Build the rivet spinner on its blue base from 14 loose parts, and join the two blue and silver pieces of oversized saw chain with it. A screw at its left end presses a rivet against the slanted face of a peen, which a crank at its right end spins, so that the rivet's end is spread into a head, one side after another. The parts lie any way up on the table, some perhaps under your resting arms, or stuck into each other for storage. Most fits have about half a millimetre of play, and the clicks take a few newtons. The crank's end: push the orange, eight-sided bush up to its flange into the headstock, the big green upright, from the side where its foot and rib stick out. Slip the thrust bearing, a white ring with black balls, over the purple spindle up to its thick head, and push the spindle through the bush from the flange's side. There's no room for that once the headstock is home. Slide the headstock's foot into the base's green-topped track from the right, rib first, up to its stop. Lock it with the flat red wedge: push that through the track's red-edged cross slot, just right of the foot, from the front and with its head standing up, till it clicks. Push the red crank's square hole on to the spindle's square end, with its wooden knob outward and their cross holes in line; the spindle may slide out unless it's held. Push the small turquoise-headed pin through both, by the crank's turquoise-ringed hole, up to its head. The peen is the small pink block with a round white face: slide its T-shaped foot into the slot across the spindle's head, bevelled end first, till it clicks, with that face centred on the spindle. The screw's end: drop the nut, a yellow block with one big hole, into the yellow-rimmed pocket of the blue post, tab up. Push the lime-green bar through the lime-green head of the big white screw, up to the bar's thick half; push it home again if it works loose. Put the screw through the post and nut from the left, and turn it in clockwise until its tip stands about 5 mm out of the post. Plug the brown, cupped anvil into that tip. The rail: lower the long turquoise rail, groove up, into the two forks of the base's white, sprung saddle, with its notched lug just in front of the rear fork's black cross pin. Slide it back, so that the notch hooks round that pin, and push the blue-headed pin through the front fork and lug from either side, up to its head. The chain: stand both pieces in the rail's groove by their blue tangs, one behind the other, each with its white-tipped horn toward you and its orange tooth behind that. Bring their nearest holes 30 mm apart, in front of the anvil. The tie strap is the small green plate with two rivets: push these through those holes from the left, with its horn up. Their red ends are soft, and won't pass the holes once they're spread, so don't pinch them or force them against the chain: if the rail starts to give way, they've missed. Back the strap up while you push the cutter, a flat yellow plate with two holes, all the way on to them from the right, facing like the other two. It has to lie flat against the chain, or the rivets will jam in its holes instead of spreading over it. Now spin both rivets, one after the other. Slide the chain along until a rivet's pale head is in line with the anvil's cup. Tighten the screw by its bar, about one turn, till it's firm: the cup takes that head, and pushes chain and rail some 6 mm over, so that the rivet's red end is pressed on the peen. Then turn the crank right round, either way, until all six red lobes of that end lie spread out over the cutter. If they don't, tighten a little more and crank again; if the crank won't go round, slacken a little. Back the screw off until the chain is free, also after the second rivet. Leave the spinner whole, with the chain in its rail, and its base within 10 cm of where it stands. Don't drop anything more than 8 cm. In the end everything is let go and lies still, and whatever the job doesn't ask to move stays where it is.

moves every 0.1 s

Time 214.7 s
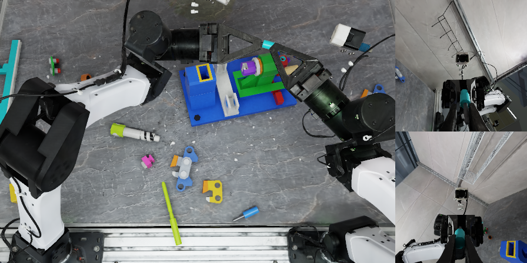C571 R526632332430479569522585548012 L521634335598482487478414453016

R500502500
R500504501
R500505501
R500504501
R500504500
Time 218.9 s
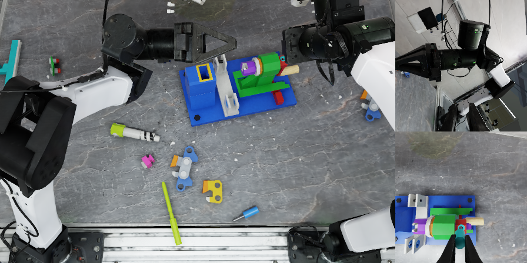C571 R543663353485584552598505521012 L511635337598483488479414454017

R500510496497500498490
R500510496497499499490
R500510496497499499490
R500508497
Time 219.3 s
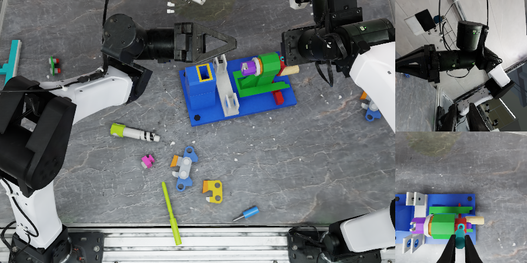C571 R543664353485585550598504521012 L511635337598483488479414454017

R500505498
R500502499
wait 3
R500501500499500500490
R500502500497500499490
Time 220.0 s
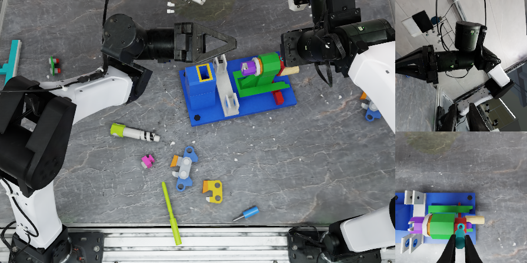C571 R543666352486586549598504521012 L511635337598483488479414454017

R500504500497499499490
R501502501496499499490
R500497502
R500494502
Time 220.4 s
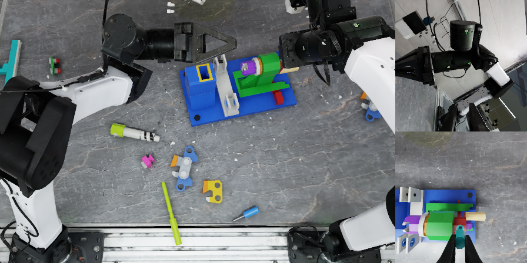C571 R543668352487588546598503522012 L511635337598483488479414454017

R501494501
R501493501
R501493502
R501494502
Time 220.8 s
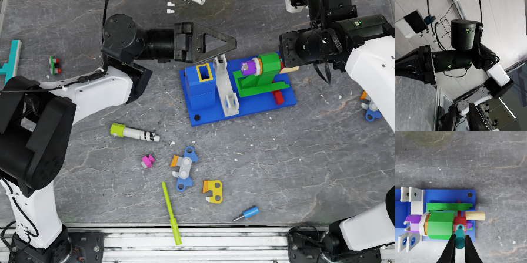C571 R543667352487588546597503522012 L511635337598483488479414454017

R501496502
hold
hold
hold
